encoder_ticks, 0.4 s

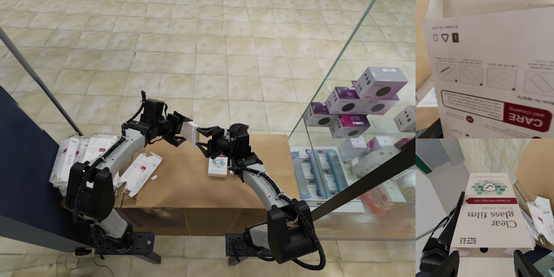R joints 17 75 44 10 -37 101, 339 -29 221, 53 80 -29, -49 1 -87, 57. L joints -17 95 72 -22 33 -85, 397 23 188, 41 -69 -60, 62 -27 74, 77. Camera -129 -47 943, 54 -1 -84, 1 -100 2
2244,2899,2548,2161,1622,3197,57,1852,3125,2865,1795,2420,1080,77

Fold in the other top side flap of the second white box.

2228,2849,2545,2070,1603,3183,57,1852,3126,2865,1789,2437,1087,75
